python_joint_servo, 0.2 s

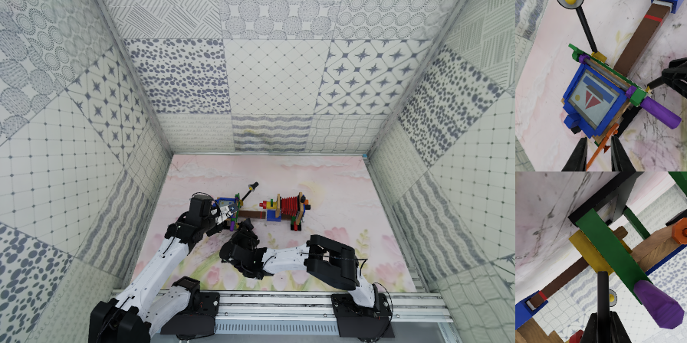R joints 75 123 74 8 62 -101, 265 128 93, 94 12 -33, 11 78 61, 10. L joints -16 57 40 -30 0 50, 283 222 151, 62 -21 -75, -74 -47 -48, 22. Camera -95 65 906, 62 1 -78, 1 -100 0
right.servo_j([1.303, 2.155, 1.284, 0.143, 1.076, -1.770])
right.gripper.move(0.010)
left.servo_j([-0.281, 0.996, 0.695, -0.528, 0.002, 0.868])
left.gripper.move(0.022)

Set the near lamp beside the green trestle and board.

right.servo_j([1.300, 2.160, 1.289, 0.145, 1.076, -1.772])
right.gripper.move(0.031)
